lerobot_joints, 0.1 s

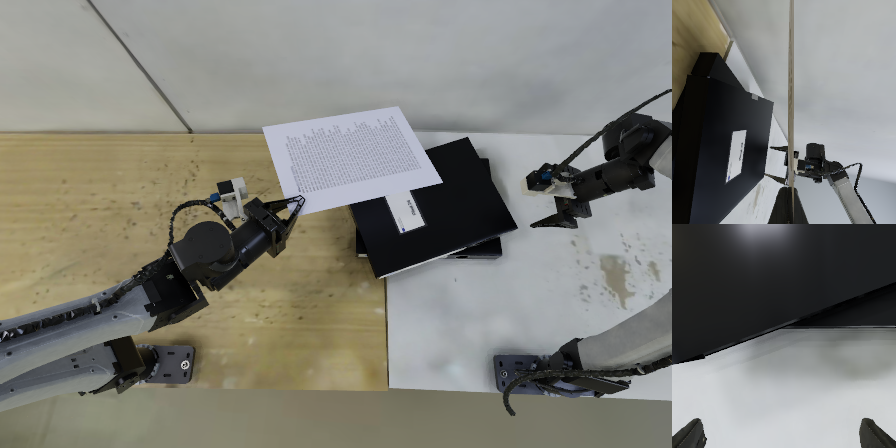R joints -13 112 79 -65 -27 -105, 336 -400 73, -1 47 -88, 100 0 -1, 87. L joints -54 79 35 30 -12 -94, 277 82 209, 73 -64 -23, 18 -13 97, 1. Camera 57 3 737, 33 2 -95, 2 -100 -2
{"right_j1.pos": -13.4, "right_j2.pos": 111.7, "right_j3.pos": 79.3, "right_j4.pos": -65.1, "right_j5.pos": -27.2, "right_j6.pos": -105.1, "right_grip.pos": 94, "left_j1.pos": -53.8, "left_j2.pos": 78.7, "left_j3.pos": 35.2, "left_j4.pos": 30.3, "left_j5.pos": -11.8, "left_j6.pos": -94.0, "left_grip.pos": 1}

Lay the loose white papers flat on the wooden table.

{"right_j1.pos": -13.4, "right_j2.pos": 111.7, "right_j3.pos": 79.3, "right_j4.pos": -65.1, "right_j5.pos": -27.2, "right_j6.pos": -105.0, "right_grip.pos": 92, "left_j1.pos": -45.6, "left_j2.pos": 71.5, "left_j3.pos": 33.0, "left_j4.pos": 21.0, "left_j5.pos": -0.3, "left_j6.pos": -91.0, "left_grip.pos": 0}
